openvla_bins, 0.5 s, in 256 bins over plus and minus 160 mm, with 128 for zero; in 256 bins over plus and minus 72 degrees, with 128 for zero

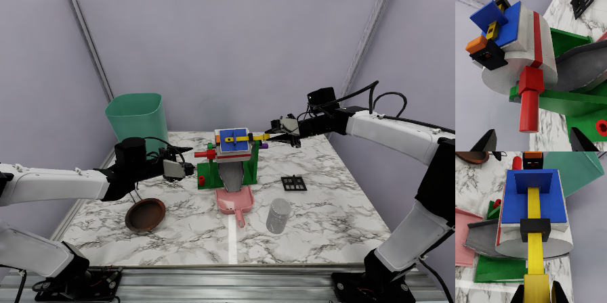R 144 -52 668, -84 19 51, -8 -97 23, 20. L -127 24 661, 78 -20 59, 6 97 25, 61. Camera 636, 1 -77 -64

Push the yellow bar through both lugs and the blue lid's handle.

129 128 128 128 128 128 0 128 128 128 128 128 128 162
